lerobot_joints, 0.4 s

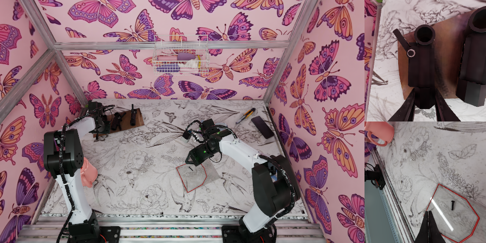R joints 25 93 64 -42 -36 -12, 274 -72 110, -3 64 -77, 65 -57 -50, 0. L joints 6 124 89 -26 -12 6, 510 397 32, 44 25 -86, 11 -97 -22, 30. Camera -116 -51 884, 62 0 -78, 0 -100 -1
{"right_j1.pos": 24.8, "right_j2.pos": 93.4, "right_j3.pos": 64.0, "right_j4.pos": -42.5, "right_j5.pos": -36.2, "right_j6.pos": -11.5, "right_grip.pos": 0, "left_j1.pos": 6.4, "left_j2.pos": 123.8, "left_j3.pos": 88.9, "left_j4.pos": -26.1, "left_j5.pos": -11.9, "left_j6.pos": 6.4, "left_grip.pos": 33}

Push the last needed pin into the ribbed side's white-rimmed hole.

{"right_j1.pos": 24.8, "right_j2.pos": 93.4, "right_j3.pos": 64.1, "right_j4.pos": -42.5, "right_j5.pos": -36.2, "right_j6.pos": -11.4, "right_grip.pos": 33, "left_j1.pos": 6.5, "left_j2.pos": 124.1, "left_j3.pos": 89.0, "left_j4.pos": -26.4, "left_j5.pos": -11.9, "left_j6.pos": 6.2, "left_grip.pos": 51}
